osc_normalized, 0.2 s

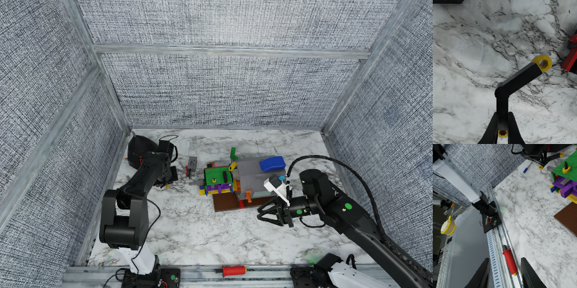R 149 -64 253, -1 90 -44, 77 -28 -57, 35. L 356 287 80, 22 8 -97, 27 -96 -2, 11. Camera -92 98 900, 63 -3 -78, -1 -100 3

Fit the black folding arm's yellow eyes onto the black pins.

[0.000, 0.000, 0.000, 0.000, 0.000, 0.000, 0.24, 0.000, 0.002, -0.002, -0.001, -0.006, 0.000, 1.00]
